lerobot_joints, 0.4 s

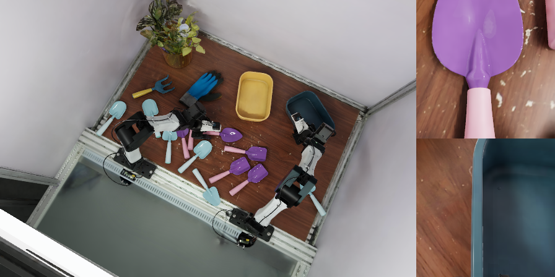R joints -10 122 82 -19 -32 -60, 509 -300 57, 51 45 -73, 80 -57 21, 21. L joints -28 101 48 -7 26 36, 296 60 29, 17 -61 -77, -95 -31 3, 54. Camera -36 -100 1482, 20 10 -97, 46 -89 0
{"right_j1.pos": -10.0, "right_j2.pos": 121.6, "right_j3.pos": 82.3, "right_j4.pos": -19.0, "right_j5.pos": -32.3, "right_j6.pos": -59.7, "right_grip.pos": 22, "left_j1.pos": -27.6, "left_j2.pos": 100.6, "left_j3.pos": 47.7, "left_j4.pos": -7.2, "left_j5.pos": 26.3, "left_j6.pos": 36.0, "left_grip.pos": 59}

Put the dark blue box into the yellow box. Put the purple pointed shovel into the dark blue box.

{"right_j1.pos": -9.9, "right_j2.pos": 121.6, "right_j3.pos": 81.1, "right_j4.pos": -18.4, "right_j5.pos": -32.9, "right_j6.pos": -60.0, "right_grip.pos": 0, "left_j1.pos": -27.6, "left_j2.pos": 101.2, "left_j3.pos": 45.8, "left_j4.pos": -3.1, "left_j5.pos": 24.4, "left_j6.pos": 34.8, "left_grip.pos": 29}
